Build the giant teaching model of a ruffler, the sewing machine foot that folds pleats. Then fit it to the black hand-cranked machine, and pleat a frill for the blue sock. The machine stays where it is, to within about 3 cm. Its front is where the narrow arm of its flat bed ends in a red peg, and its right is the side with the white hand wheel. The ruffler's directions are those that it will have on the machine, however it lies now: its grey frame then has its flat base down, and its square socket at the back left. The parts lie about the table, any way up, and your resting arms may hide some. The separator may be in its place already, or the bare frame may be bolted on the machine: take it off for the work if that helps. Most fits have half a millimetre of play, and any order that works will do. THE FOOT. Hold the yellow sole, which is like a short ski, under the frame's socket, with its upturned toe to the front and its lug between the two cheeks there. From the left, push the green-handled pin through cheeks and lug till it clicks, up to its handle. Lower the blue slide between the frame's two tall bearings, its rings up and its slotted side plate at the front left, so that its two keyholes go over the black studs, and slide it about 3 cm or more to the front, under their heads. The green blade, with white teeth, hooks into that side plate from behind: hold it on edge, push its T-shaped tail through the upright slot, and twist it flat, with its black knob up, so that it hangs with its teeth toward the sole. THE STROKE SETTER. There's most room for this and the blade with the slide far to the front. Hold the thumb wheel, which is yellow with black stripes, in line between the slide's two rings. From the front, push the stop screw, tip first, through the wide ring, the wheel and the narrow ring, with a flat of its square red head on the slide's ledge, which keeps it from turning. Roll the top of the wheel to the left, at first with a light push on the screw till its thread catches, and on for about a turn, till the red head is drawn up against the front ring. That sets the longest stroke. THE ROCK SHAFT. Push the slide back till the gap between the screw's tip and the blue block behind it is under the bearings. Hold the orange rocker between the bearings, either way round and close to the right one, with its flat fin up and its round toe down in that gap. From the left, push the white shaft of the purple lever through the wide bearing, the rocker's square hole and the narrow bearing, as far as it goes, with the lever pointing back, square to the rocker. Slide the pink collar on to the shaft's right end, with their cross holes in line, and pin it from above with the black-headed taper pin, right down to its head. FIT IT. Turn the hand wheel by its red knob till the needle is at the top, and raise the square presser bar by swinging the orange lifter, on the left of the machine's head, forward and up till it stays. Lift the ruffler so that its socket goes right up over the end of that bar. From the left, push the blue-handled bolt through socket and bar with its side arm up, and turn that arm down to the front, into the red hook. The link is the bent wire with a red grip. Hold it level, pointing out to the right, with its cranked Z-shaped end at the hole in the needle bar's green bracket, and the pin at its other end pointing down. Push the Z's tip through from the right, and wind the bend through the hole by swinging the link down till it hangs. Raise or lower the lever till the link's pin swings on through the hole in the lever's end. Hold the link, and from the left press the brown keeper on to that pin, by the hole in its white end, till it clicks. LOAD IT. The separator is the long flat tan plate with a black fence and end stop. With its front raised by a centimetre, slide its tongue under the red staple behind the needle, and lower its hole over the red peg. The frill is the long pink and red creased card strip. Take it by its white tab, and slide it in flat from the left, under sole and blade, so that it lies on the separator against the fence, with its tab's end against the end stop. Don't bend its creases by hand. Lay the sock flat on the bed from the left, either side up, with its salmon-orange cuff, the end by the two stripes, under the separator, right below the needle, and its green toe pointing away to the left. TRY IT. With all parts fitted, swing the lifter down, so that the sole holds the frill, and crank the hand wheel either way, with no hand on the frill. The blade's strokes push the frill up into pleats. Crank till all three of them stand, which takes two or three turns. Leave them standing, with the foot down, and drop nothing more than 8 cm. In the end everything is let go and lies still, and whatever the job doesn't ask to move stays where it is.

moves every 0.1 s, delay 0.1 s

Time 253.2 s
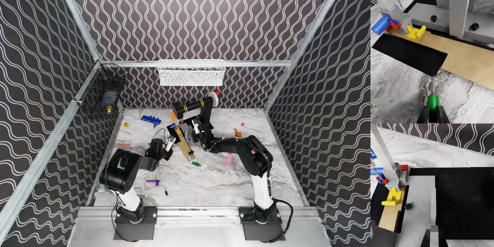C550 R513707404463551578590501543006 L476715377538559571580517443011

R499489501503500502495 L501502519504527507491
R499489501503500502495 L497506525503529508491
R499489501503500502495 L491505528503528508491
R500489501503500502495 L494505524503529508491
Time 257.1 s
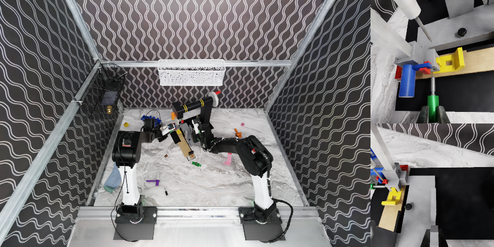C550 R513707404463551578590501543006 L473717407560558554540537416011

R499489501503500502495 L510497478502501499490
R499489501503500502495 L509490480504500499490
R499489501503500502495 L508483485507499499490
R500489501503500502495 L509482489507499499490
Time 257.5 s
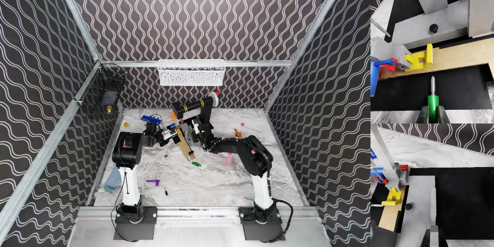C550 R513707404463551578590501543006 L476721399562560550538533414011

R500489501503500502495 L509484492507499500490
R500489501503500502495 L509486498506498500490
R499489501503500502495 L508487503505498501490
R499489501503500502495 L506488505505497501490
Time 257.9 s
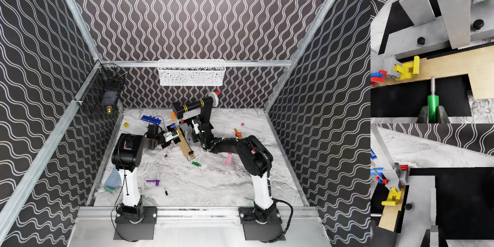C550 R513707404463551578590501543006 L480719396563559551537534414011

R500489501503500502495 L504488507505497501490
R500489501503500502495 L504487510505497500490
R500489501503500502495 L503488510505497500490
R499489501503500502495 L499487512505497500490
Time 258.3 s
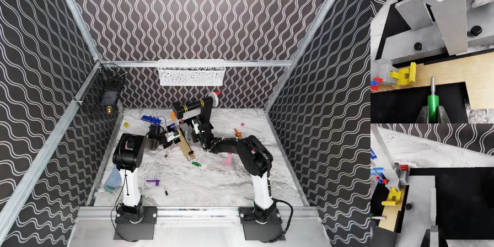C550 R513707404463551578590501543006 L482719396563559551538534414011

R499489500503500502495 L496489513505497501490
R499489501503500502495 L495491511504497501490
R500489501503500502495 L495493509503498501490
R500489501503500502495 L496496505502498501490
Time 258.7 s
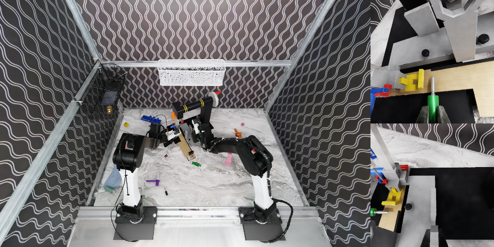C550 R513707404463551578590501543006 L483717398563557552538536415011

R500489501503500502495 L496497504502498501490
R499489501503500502495 L496498503
R499489501503500502495 L496498503
R499489501503500502495 L497498503
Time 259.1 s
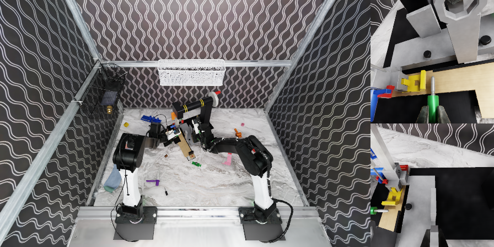C550 R513707404463551578590501543006 L483716399563557553538537415011

R500489501503500502495 L497498502
R500489501503500502495 L498498502
R500489501503500502495 L499498502
R499489501503500502495 L499498501
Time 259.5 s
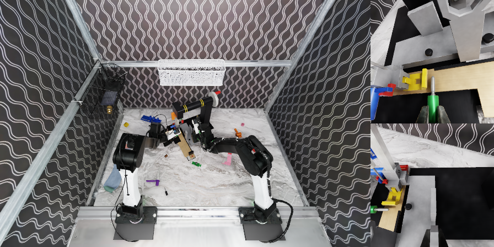C550 R513707404463551578590501543006 L482717399562558554539537416011

R499489501503500502495 L499498501
R499489501503500502495
R500489501503500502495
R500489501503500502495
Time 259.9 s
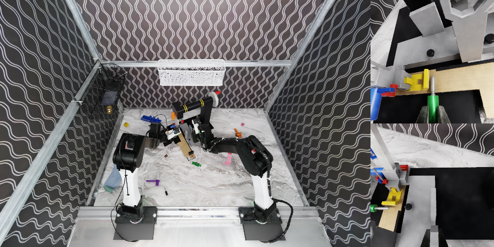C550 R513707404463551578590501543006 L482716400562557554539538416011

R500489501503500502495
R499489500503500502495
R499489500503500502495 L499500500
R499489501503500502495 L498500501
R500489501503500502495 L498500502
R500489501503500502495 L498500502
R500489501503500502495 L499499502
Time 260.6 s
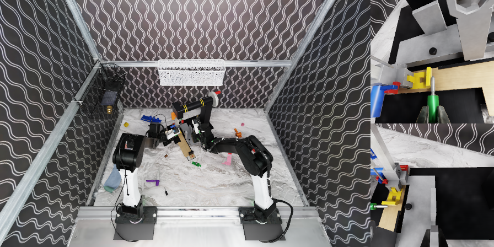C550 R513707404463551578590501543006 L482716400561557555540538416011

R500489501503500502495 L499499502
R499489501503500502495 L499499503
R499489501503500502495 L500500503
R499489501503500502495 L501499502
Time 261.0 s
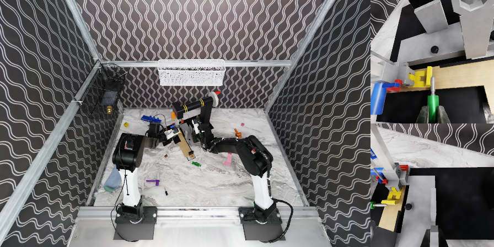C550 R513707404463551578590501543006 L481716400561557555540538417011

R500489501503500502495 L501499502
R500489501503500502495 L501499502
R500489501503500502495 L501500502
R499489501503500502495 L501500502
R499489500503500502495
R499489501503500502495 L501503499
R500489501503500502495 L502505497
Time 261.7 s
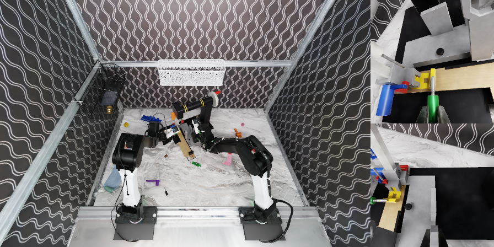C550 R513707404463551578590501543006 L480715402561556556540539417011

R500489501503500502495 L502505497
R500489501503500502495 L501505498
R499489501503500502495 L501503498
R499489501503500502495
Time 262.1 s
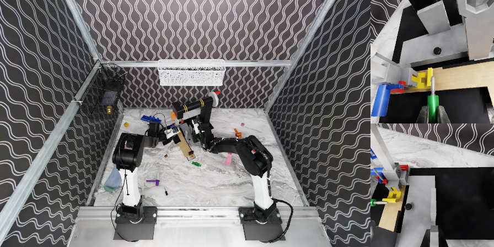C550 R513707404463551578590501543006 L481716401561557555539538416011

R499489501503500502495
R500489501503500502495
R500489501503500502495
R500489501503500502495
R499489501503500502495 L503500497500501500490
R499489501503500502495 L505501494
R499489501503500502495 L499501492
R500489501503500502495 L491501490
R500489501503500502495 L485501488
R500489501503500502495 L482497488
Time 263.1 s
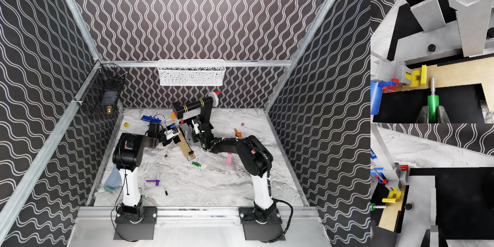C550 R513707404463551578590501543006 L480718399562558553539536415011

R499489501503500502495 L486492492
R499489501503500502495 L493489495
R499489501503500502495 L497488503503501500490
R500489501503500502495 L495489509
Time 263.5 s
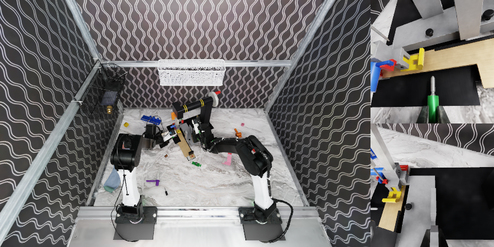C550 R513707404463551578590501543006 L476719397561559553539536415011

R500489501503500502495 L493489515
R499489501503500502495 L491490520
R499489501503500502495 L493497513
R499489501503500502495 L494504508
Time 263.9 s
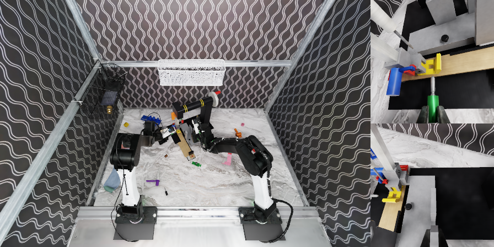C550 R513707404463551578590501543006 L474715403562556555539539417011

R500489501503500502495 L495506505
R500489501503500502495 L494503508
R500489501503500502495 L495501507
R499489501503500502495 L498501506
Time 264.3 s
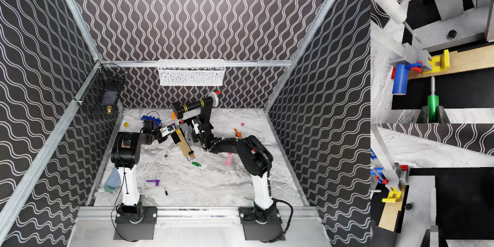C550 R513707404463551578590501543006 L473716405562557554539538416011

R499489501503500502495 L501502505
R499489501503500502496 L502502505
R500489501503500502495 L504502504
R500489501503500502495 L506501504
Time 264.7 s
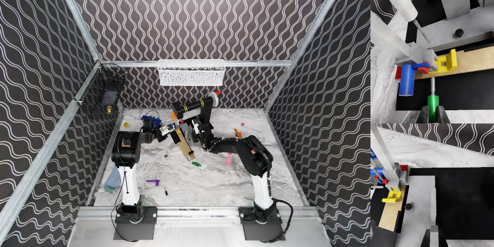C550 R513707404463551578590501543006 L473716407562557554539538416011

R500489501503500502495 L504501503
R499489501503500502495 L503501502
R499489501503500502495 L503502501
R499489501503500502495 L503502500
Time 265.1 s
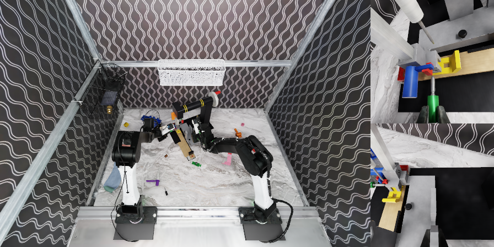C550 R513707404463551578590501543006 L473716408562557554539538416011

R499489501503500502495 L503502500
R500489501503500502495 L502502500
R500489501503500502495
R500489501503500502495
R499489500503500502495
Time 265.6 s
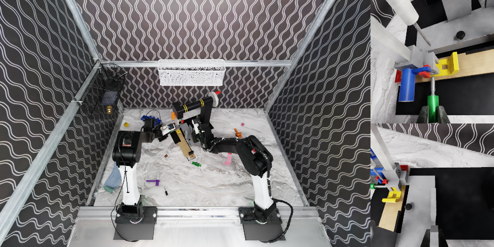C550 R513707404463551578590501543006 L474716408562557554538538416011

R499489501503500502495
R499489501503500502495
R500489501503500502495
R500489501503500502495
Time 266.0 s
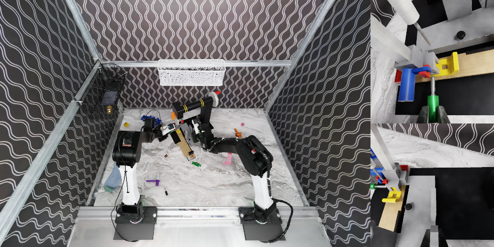C550 R513707404463551578590501543006 L474716408562557554539538416011

R500489501503500502495
R499489501503500502495
R499489501503500502495 L501500501
R500489501503500502495 L502500501
R500489501503500502495
R500489501503500502495
R499489500503500502495 L503500501
R499489501503500502495 L505500502
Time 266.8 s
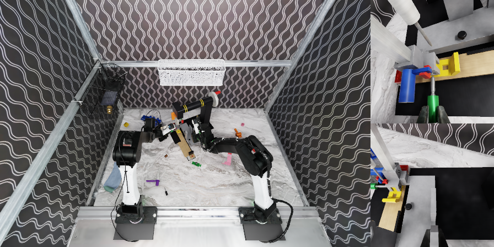C550 R513707404463551578590501543006 L474716408562557554539538416011

R499489501503500502495 L507500503
R500489501503500502495 L508500503
R500489501503500502495 L507499504
R500489501503500502495 L507499504
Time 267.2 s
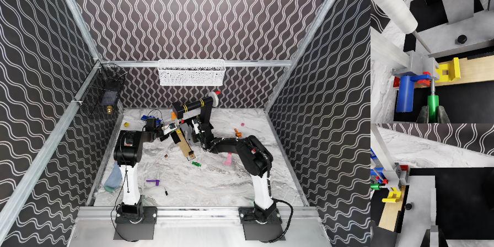C550 R513707404463551578590501543006 L476717409562558554539537416011

R499489501503500502495 L505499503
R499489500503500502495 L503499502
R499489501503500502495 L502499501
R500489501503500502495 L501499501
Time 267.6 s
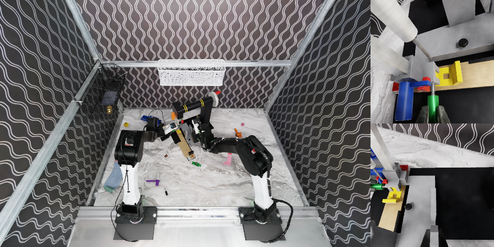C550 R513707404463551578590501543006 L477717409561558554539537416011

R500489501503500502495 L501499501
R500489501503500502495 L501499501
R500489501503500502495 L501499501
R499489501503500502495
R499489500503500502495
R499489501503500502495
R500489501503500502495
R500489501503500502495
R500489501503500502495
R499489501503500502495
R499489501503500502495
R499489501503500502495
R500489501503500502495
R500489501503500502495 L502498501501501500490
R499489501503500502495 L505498502
R499489501503500502495 L508497503501502499490
R499489501503500502495 L509497504
R500489501503500502495 L509496504
R500489501503500502495 L509496503501502499490
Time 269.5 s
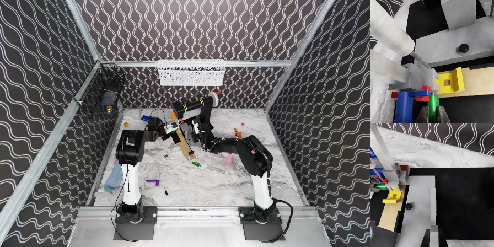C550 R513707404463551578590501543006 L479717411562557554538538416011

R500489501503500502495 L507496502
R499489500502500502495 L504496501
R499489500502500503495 L504496501
R499489501502500503495 L504496501
R499489501502500502495 L504495501
R499489500502500502495 L504495501
R499489500502500502495 L504495501
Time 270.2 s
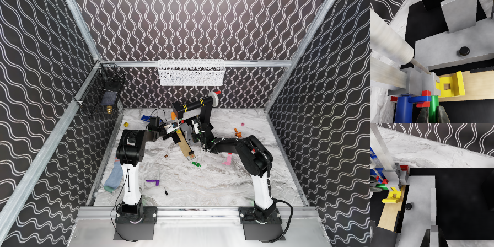C550 R513707404463551578590500543006 L480717411562557553538538415011

R499489501502500502495 L504496501
R500489501502500502495 L504496501
R499489501502500502495 L504496501
R499489500502500503495 L504496501
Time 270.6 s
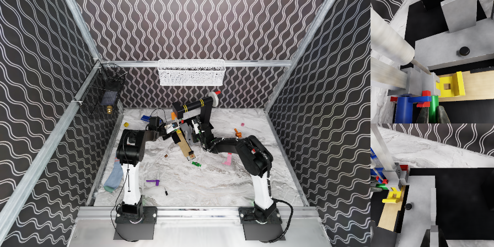C550 R513707404463551578590500543006 L480717411562558553538537415011

R499489500502500503495 L504496501
R499490500502500503495 L504496501
R499490500502500503495 L503496501
R499489500502500503495 L503496501
R499489500502500503495 L503496501
R499490500502500503495 L503496501
R499490500502500503495 L503496501
R499489500502500503495 L503496501
R499489500502500503495 L503497501
R499489500502500503495 L503497501
R499493500502500503495 L501498501
R499496500502500503495 L500498501501500500490
R499499500502500503495 L499499501
R499501500502500503495 L499499501500500500514
R499504500502500503495 L499499501500500500507
R498507500502500503495 L499499501500500500505
R498507500502500503495 L495502500
R499507500502500503495 L495503499
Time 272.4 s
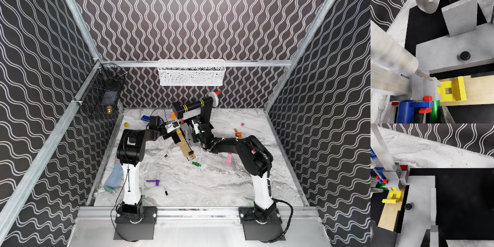C550 R513707404463551578590500543006 L481716411563557553537538415018

R499507500502500503495 L495502499
R499507500502500503495 L496502499
R498507500502500503495 L495503499
R498507500502500503495 L496503499
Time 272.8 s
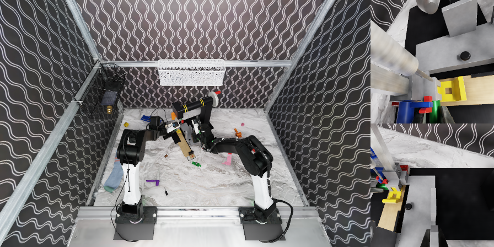C550 R513707404463550578590500543006 L481716411563557553537538415018

R499507500502500503495 L496502499
R499507501502500503495 L496502499
R499507500502500502495 L496502499
R498507500502500502495 L496503499
R498507500502500502495 L497502499
R499507501502500502495 L497502499
R500507501502501502495 L498502498
R500507501502501502495 L498502498
R499507501502500502495 L499502498
R500507501502501502495 L499502498
R500507501502501502495 L499502498
R500507501502501502495 L499502498
R500507501502501502495 L499502498
R500507501502501503495 L499502498
R500507501502501503495 L500502498
R500507501502501502514 L499502498
R500507501502501502514 L499502498
R500507501502501502512 L500502498
R501508501 L500502499
R501509501 L500502499
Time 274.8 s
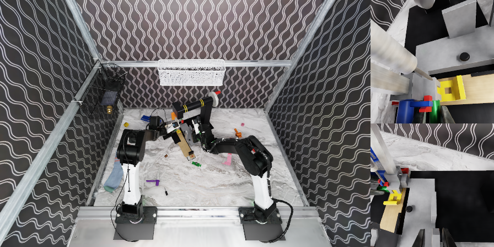C550 R513706404462548579590500543019 L481716411563557553537538415018

R501510500
R501512499
R501513499
R501511499
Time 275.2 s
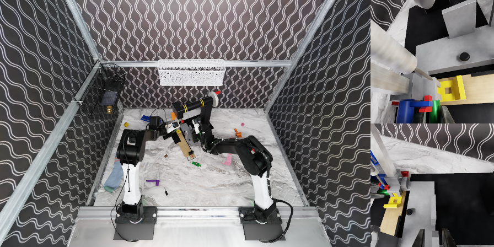C550 R513705404462546580590501543019 L481716411563557553537538415018

R501506499
hold
hold
hold
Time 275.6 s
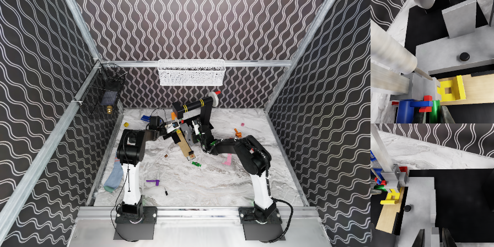C550 R513708404462547580590501543019 L481716411563557553537538415018

R502497494 L498499496
R503494488 L496498492499501500500
R513488484499499500540 L491494488
R521476484501498501540 L488486486
R530466492504498503522 L490473485499501494511
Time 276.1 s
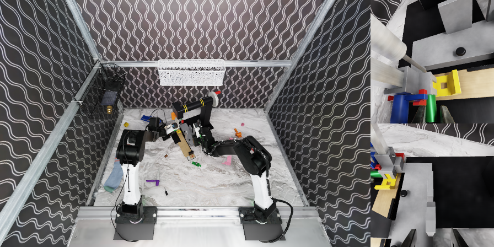C550 R516713400464552577591500542048 L479717410562558553537537415018

R536465500506498503500 L495464486498501488511
R534472505506498503500 L499461491499500486506
R533481504505498502500 L501458492499500484500
R531483503505497502500 L500457491499501483500
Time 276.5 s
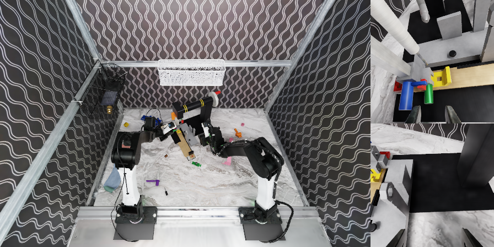C550 R528709399466552578592501540059 L477711405566555551539533414028

R533481503506498502500 L500454490499501482500
R523477504507497502500 L500460494501501485500
R524476504507498502500 L500459496502501485500
R526478503507497502500 L500459497502501484500
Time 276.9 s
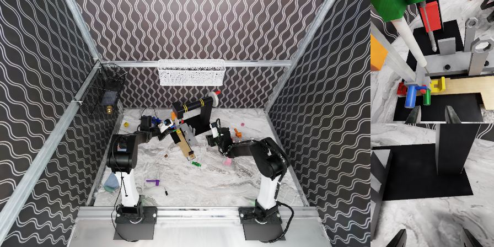C550 R542712399469554578593501537059 L477701402574546550544523413028

R533481502507497501500 L498456497502501483500
R525481503507498501500 L498461499503501487500
R525482504507498501500 L498461502503502486500
R525482504507497501500 L499463505503503486500
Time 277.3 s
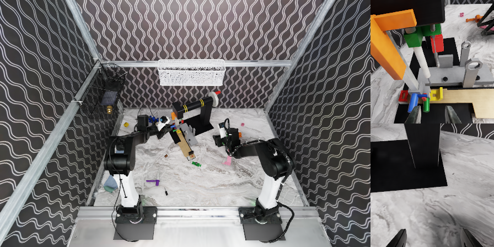C550 R554713399471554579594500534059 L476694401579536549547515413028

R532484504506497501500 L498463507503504484500
R526482505506498501500 L498468507503503487500
R526482506507498501500 L498473511503505487500
R526483506507497500500 L497478514501506487500
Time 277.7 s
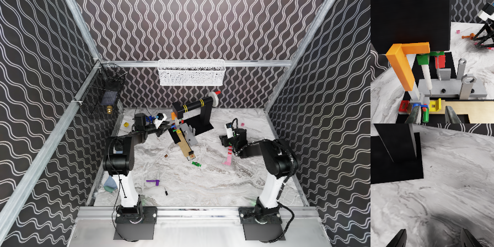C550 R566715400474554580595500531059 L476687401584526547547508412028

R531485506507497500500 L496481517500507486500
R526486506507497500500 L496486514500506489500
R525488505506497500500 L495492513501504493500
R523491503506496500500 L495496513502502496500
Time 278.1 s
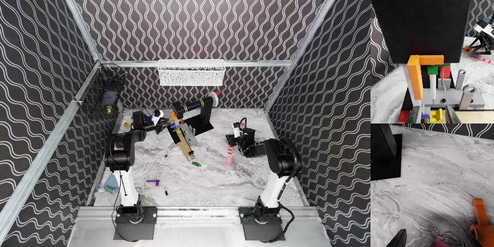C550 R577715401476553582596500528059 L475684404589516543543501410028

R524494502505497500500 L494499515
R525496502504497499500 L493501515502499499500
R514498501503496499500 L494500513
R508500500502496500500 L495497510
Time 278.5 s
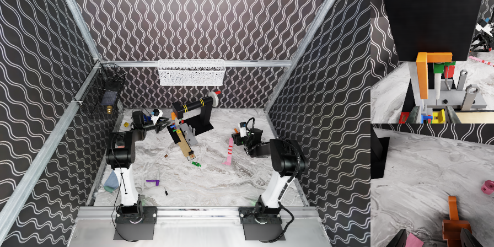C550 R587714402478550584597499526059 L474686407590515542542499409028

R506500500502497500500 L496496509
R507500500502498500500 L496496508
R508500500501499500500 L496496508
R506500500501499500500 L496496508
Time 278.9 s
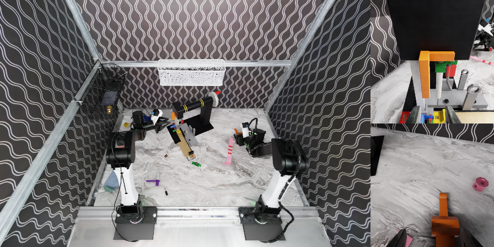C550 R590714402479550584597499525059 L474686407590515542542499409028

R505501500 L497496507
R505502499501499500500 L498498504
R506502499500499500500
R503500500
